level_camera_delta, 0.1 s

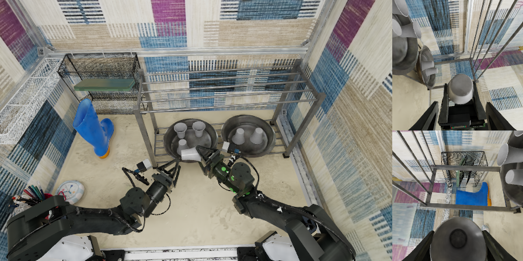R 3 649 418, -72 -6 69, -2 100 6, 62. L -79 655 371, 55 -12 83, 2 -99 -15, 59. Camera 885, -1 78 63, 100 1 0

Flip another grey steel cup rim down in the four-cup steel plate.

R500500500500500500493 L505500507500500500499
